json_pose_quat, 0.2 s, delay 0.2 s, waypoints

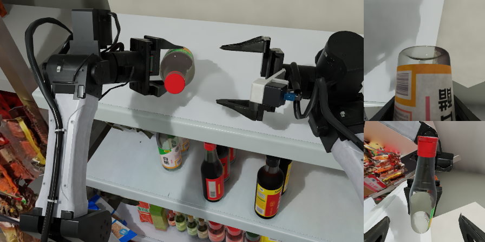R 217 -10 500, 6 99 9, 42 -11 90, 92. L 299 94 467, 59 -71 -40, 46 -11 88, 65. Camera -251 -21 867, 69 15 -71, 11 -99 -11
{"right": {"position": [0.217, -0.010, 0.500], "rotation": [0.139, -0.165, -0.653, -0.726], "gripper": 0.092}, "left": {"position": [0.299, 0.094, 0.467], "rotation": [0.538, 0.737, 0.394, 0.111], "gripper": 0.065}}

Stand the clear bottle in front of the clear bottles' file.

{"right": {"position": [0.239, -0.010, 0.489], "rotation": [0.142, -0.205, -0.645, -0.722]}, "left": {"position": [0.286, 0.077, 0.473], "rotation": [0.566, 0.738, 0.363, 0.057], "gripper": 0.025}}
